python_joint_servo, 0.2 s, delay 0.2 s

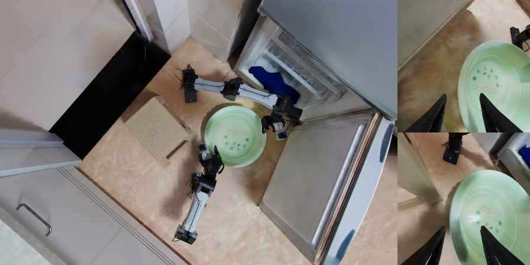R joints 62 44 35 -37 -14 -40, 81 -73 144, 10 70 -71, 94 17 30, 61. L joints -26 143 150 -88 38 53, 402 -4 155, -16 -60 -78, -97 -5 24, 60. Camera 15 -44 1529, 1 5 -100, 100 -9 1
right.servo_j([1.077, 0.775, 0.604, -0.648, -0.240, -0.693])
right.gripper.move(0.061)
left.servo_j([-0.458, 2.496, 2.609, -1.533, 0.655, 0.927])
left.gripper.move(0.060)

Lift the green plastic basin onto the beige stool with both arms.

right.servo_j([1.117, 0.785, 0.560, -0.534, -0.235, -0.695])
right.gripper.move(0.060)
left.servo_j([-0.440, 2.557, 2.623, -1.590, 0.729, 0.947])
